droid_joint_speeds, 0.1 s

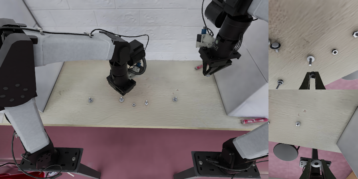R joints 13 92 90 -89 0 0, 262 -249 193, -2 -1 -100, 23 -97 0, 19. L joints -45 109 81 -61 -2 -3, 255 63 66, 3 1 -100, -66 -75 -2, 11. Camera -83 -5 556, 59 3 -81, 3 -100 -2

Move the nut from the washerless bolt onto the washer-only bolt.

[0.00, 0.00, 0.00, 0.00, 0.00, 0.00, 0.85, 0.00, 0.03, -0.04, 0.05, 0.00, 0.00, 0.93]
